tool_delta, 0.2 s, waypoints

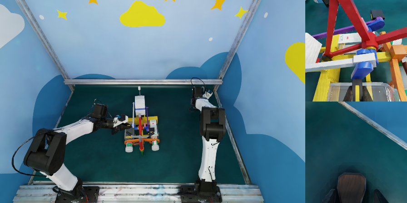R 373 847 651, 54 71 45, 65 -2 -76, 51. L -139 763 425, 86 49 14, 8 13 -99, 11. Camera 871, 0 78 63, 100 0 0

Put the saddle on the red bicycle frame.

R507491507503501501501 L500500500500500500489
